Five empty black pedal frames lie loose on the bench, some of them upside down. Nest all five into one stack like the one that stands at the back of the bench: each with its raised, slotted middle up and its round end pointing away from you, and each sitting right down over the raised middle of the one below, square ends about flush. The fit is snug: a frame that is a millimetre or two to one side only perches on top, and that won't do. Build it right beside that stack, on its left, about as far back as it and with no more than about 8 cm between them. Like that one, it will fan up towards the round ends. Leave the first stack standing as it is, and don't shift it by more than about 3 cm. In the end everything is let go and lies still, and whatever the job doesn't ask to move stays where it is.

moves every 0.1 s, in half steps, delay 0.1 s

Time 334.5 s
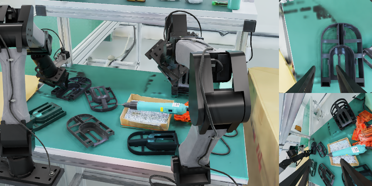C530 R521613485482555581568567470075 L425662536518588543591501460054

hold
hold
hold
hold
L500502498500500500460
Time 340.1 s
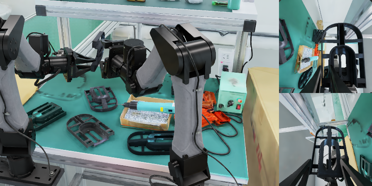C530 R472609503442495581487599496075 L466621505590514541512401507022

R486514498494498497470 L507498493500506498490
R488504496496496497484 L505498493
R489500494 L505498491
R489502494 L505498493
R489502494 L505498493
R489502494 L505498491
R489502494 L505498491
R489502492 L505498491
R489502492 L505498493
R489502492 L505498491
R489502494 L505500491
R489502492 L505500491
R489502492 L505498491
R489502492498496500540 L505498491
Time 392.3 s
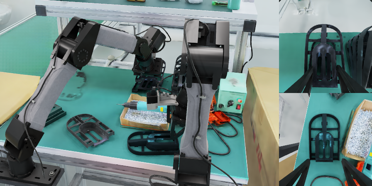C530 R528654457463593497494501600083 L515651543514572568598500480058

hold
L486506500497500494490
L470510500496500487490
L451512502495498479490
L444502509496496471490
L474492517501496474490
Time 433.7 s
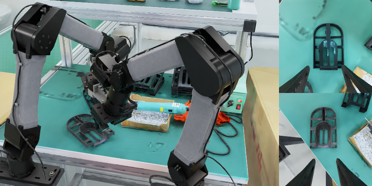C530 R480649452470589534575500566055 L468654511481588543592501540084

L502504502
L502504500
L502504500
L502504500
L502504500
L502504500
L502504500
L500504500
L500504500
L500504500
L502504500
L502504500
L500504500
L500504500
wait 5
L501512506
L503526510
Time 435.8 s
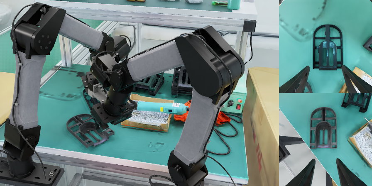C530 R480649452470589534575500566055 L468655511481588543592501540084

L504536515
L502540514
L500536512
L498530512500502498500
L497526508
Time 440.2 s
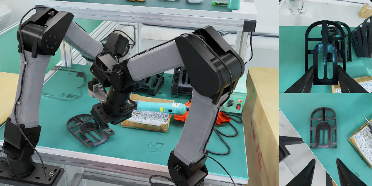C530 R479649452470589534575500566055 L494650533532566568594486469058

L518464519511502491490
L514470516509500493490
L509476511507500495490
L505486507
L500496502
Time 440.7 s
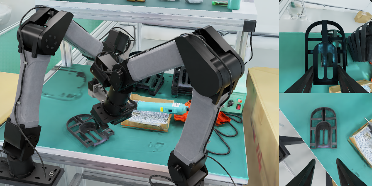C530 R479649452470589534575500566055 L496646536535561571593484468058

hold
hold
L513498506
L526496514
L540498521
L546510516495498505490
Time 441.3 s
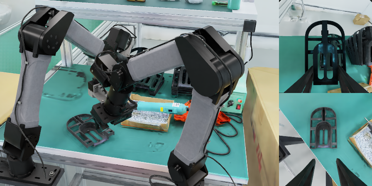C530 R479649452470589534575500566055 L499642539537558573593483467058

L536532503491498507490
L521546495489496509490
L501554490489492509490
L495552495489492509490
L495542495491492507490
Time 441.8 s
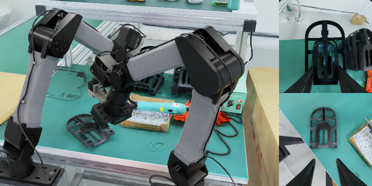C530 R479649452470589534575500566055 L507644541539558572592483464058

L494534497493492505490
L495526495495492505490
L493522495495492505490
L493520495496492503490
L492520497496492503490
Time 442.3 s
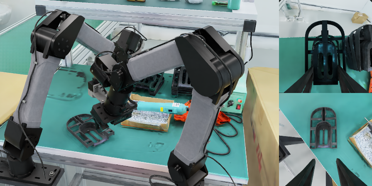C530 R479649452470589534575500566055 L507647541538559571592483464058

L492520497496492503490
L492520497496492503490
L492518497496494503490
L494514497497496504490
L494508497
L496506497
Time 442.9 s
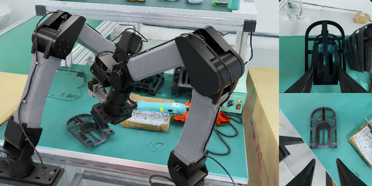C530 R479649452470589534575500566055 L507648541536560572593484467058

L497506496
L499506496
L498504498
L500504498
L498504498
hold
L498500498
L497498496
L498502498
L500504498
L500504498
L500504498
L500504498
L500504498
L498504498
L498504498
L498504498
L498504498
L498504498
L498504498
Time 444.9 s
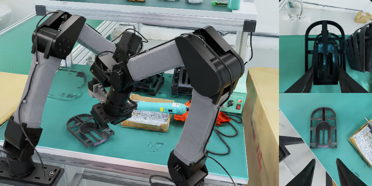C530 R479649452470589534575500566055 L506649541535561571593485468058

hold
hold
hold
L502496502
L502496502
L502496502
L502496502
L502496502
L502496500
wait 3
L504498497
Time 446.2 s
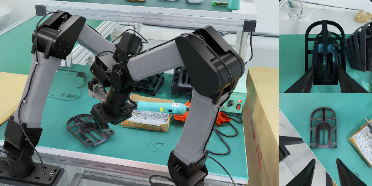C530 R479649452470589534575500566055 L506649540535561571593485467058

L509500495
L511500491
L513500490
L511500491
L509502493
L504504499
L504508503
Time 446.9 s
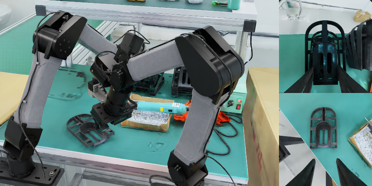C530 R479649452470589534575500566055 L508649539536561571593485466058

L504512503
L504518503
L504516501500496502490
L502514500499496504490
L502510498501498508490
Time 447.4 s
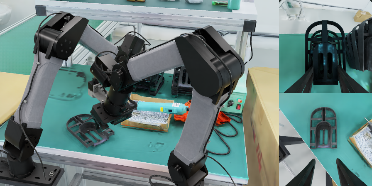C530 R479649452470589534575500566055 L509651539535561571593485466058

L504510499503498510490
L506510499502498516490
L506510499501500520490
L508508501501500522490
L508506501501500522490
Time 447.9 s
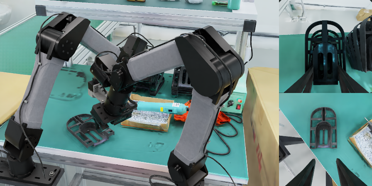C530 R479649452470589534575500566055 L509651539531561573594491467058

L506504501500500518490
L504502501498502514490
L504500501499502510490
L502500500499500508490
L502498502499500506490
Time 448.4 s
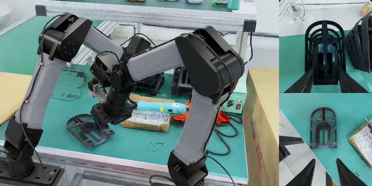C530 R479649452470589534575500566055 L510652539528562573594497467058

L502498502499500506490
hold
hold
hold
hold
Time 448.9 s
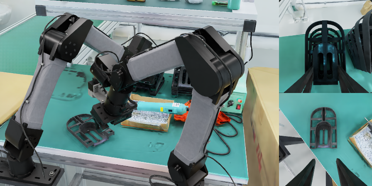C530 R479649452470589534575500566055 L510652539526564572594499466058

hold
hold
L500498502500500500527
L500498502500500500527
L500500500500500500519
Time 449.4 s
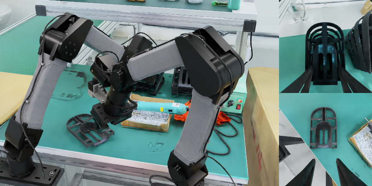C530 R479649452470589534575500566055 L510652539526563573594499466074

L498506498
L496506497
L496508497
L495498493
L493490491
L489466476
L485444464
L462412434497498496500
L437382411497498492500
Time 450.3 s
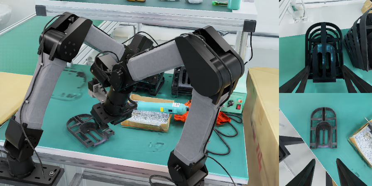C530 R479649452470589534575500566055 L510649536526565572594501465084

R473496506 L394384417491494475491
R448494515 L368400434483492461491
R401496529 L350436444473492448495
R372500539 L342460447466492441500
R405518534504506501500 L355466454465498429500
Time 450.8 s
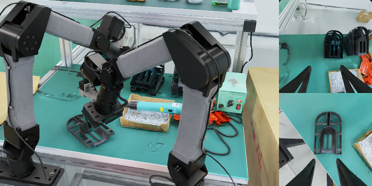C530 R467650455470590531573501568055 L482630525532563571595481474076

R450534526506508501500 L374456465468504419500
R490524515508510501500 L389444487479510418500
R496514514508510501500 L401438499486514421500
R503512508506508499500 L441444490493518434500
R503512504504506499500 L472444486499520447500
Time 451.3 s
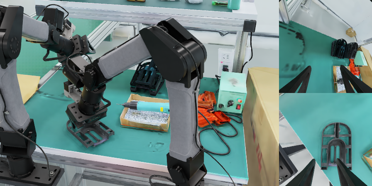C530 R460652457468589533574501568055 L453624528548556568582445487076

R506514501503506496500 L504454484503522464500
R508516501503506496500 L520464485503520474500
R506514499503504496500 L522470489504514482500
R504510501 L515472494504510486500
L511474495506508489500
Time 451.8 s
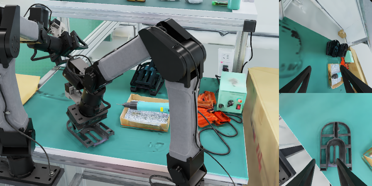C530 R461654458470589534575500566055 L450620526559549564573433483076

L511476495506508489500
L508478497505506491500
L504484499503504492500
L500488498
L498492498
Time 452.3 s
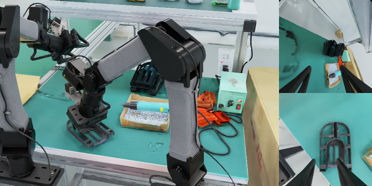C530 R461654458470589535575499566055 L452618526564544563568430480076

L500496498
L500496500
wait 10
R499514496
R497526496
R495538493502498498500
R493538495
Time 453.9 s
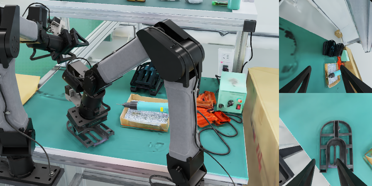C530 R461658457471590534575499566055 L452618526565544563568429480076

R490530499506500501500
R489522505508500503500
R491514509510502503500
R493510509508502503500
R493502509506502503500
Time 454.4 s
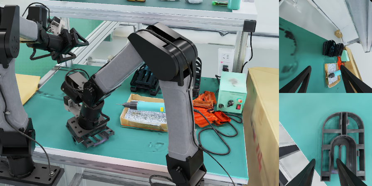C530 R460663455471589535574497567055 L452617526565544563568429480076

R495498507506502503500
R497498506
R499498506
R499498506
R499498506
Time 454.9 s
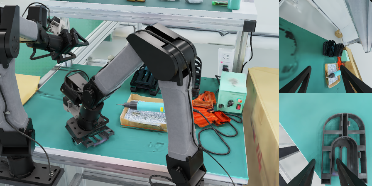C530 R459664456471589536574497567055 L452617526564544563568429480076

R499498504
hold
hold
hold
R500500500500500500460
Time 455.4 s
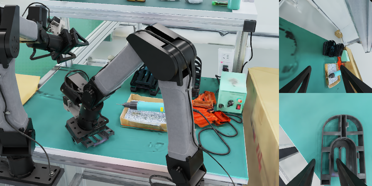C530 R459663456471588537574496567055 L452617526564544563568429480076

R500500500500500500460
R500500500498500500474
R500502498498500500487
R500500498498500500487
R500500498498500500487
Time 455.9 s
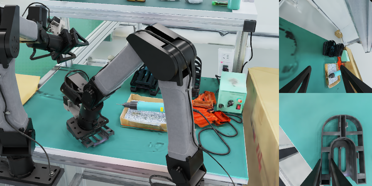C530 R459663457471588538575496567023 L452617526564544563568429480076

R498474500
R498446502
R502404516491514519490
R503364535485528540490
R509346554479542566490
R513350572475552581490
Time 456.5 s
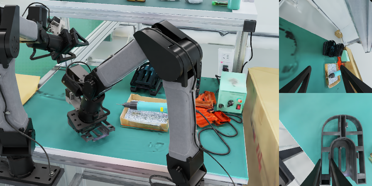C530 R460655458467588535579505561023 L452617526564544563568429480076

R519362569472550591490
R518364565471546597490
R517348567476540606490 L505496493499498496500
R519336569481536610490 L512492485499498494500
R522324576487530613490 L522484471496494485500
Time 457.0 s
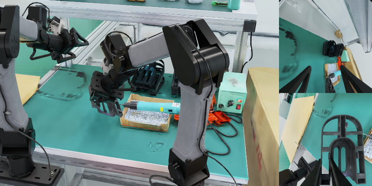C530 R470633476439568541579559517023 L452616526564543563568429480076

R526314580491522614490 L530484458493492477500
R538308582495512614490 L539492447490492470500
R548304579499502611490 L539498447488492468500
R559322568503488601490 L537498452486490468500
R567344557504478589490 L534496454486490466500
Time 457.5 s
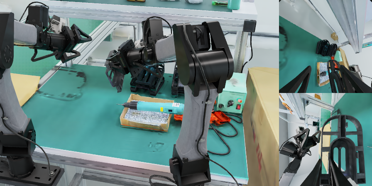C530 R481611493420531551534594496023 L458611517567536565559421482076

R554372533509472566490 L534494454488492466500
R541382510516472547490 L532496454489492464500
R515394490525474527490 L532494456487494464500
R504410484526480516490 L532494456487494464500
R498430488525484507490 L532492458487496464500
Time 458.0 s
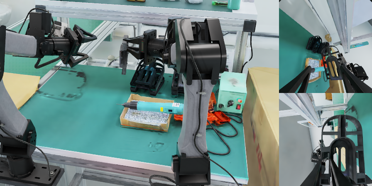C530 R491600501412504546499599489023 L465607507572525565542410487076

R503444494522490503490 L532494456485496464500
R504450497520492501490 L530494458485496464500
R504454499520494501490 L528494457485498462500
R506462499518496500490 L528494459483498461500
R504476499512498500490 L528496459483500461500
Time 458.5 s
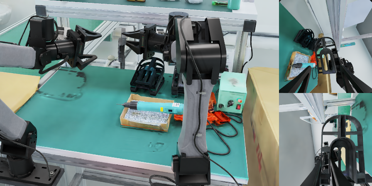C530 R490595500409499542497600495023 L472602498577513563523403493076

R502490498506500501490 L534496474484500466500
R502496500 L540500491486500470500
L533506506489496478500
L524518517490494487500
L508522517493494493500
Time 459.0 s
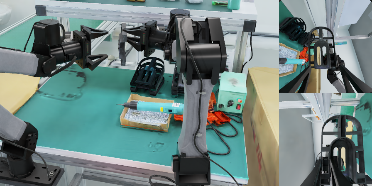C530 R491592500409497541497600499023 L480598493580503560506400498076

L500520512495494495500
L499518508496496497500
L501520506
L501520504
L501520504
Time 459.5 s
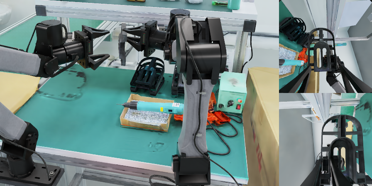C530 R491592500409497541496600499023 L480598494579502561504400499076

L502522502
L500520502
L500514500
L500506500
hold
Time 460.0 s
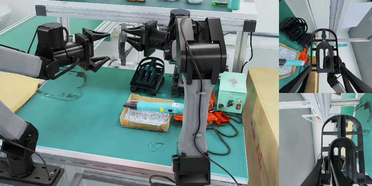C530 R491592500409497541496600499023 L480601495578503562504400501076

hold
L517504506
L533506512500500502500
L542506516
L538492521504498503500
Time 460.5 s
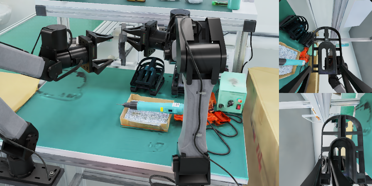C530 R491592500409497541496600499023 L484604495579506561505400503076

L527474522508496501500
L521460521512496498500
R496502497 L516458516512498498500
R495502495 L512460514512500498500
R493502495 L511460511512500498500
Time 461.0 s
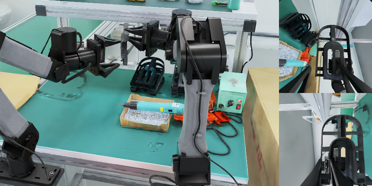C530 R492592501410497543496600499023 L488607497578509562507400506076

R493502495 L509460509510502497500
R493502495 L509460507510502497500
R493502495 L509460507510502497500
R493502495 L509460507510502497470
R493502495 L507466505510502499470
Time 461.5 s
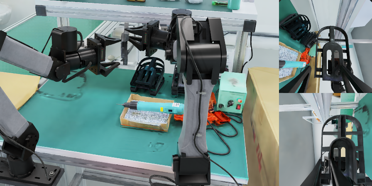C530 R492592502410497544496600499023 L488605498578507563506400504061

R493502493 L506482501506502501484
R493502493 L504496497
R493502493 L504496499
R493502493 L504496499
R493502493 L502496498
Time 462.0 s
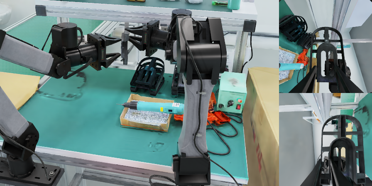C530 R493592502410497544496600499023 L488603499578506563506400502047

R495502493 L503496496
R493502493 L503496496
R493502493 L503496496
R493502493 L503496496
R493502493 L503496496
R493502493 L503496496
R495502493 L503496496
R495502493 L503496496
R495502493 L503496496502502500540
R495504493 L503496496502502500540
R495504493 L505492495502504498527
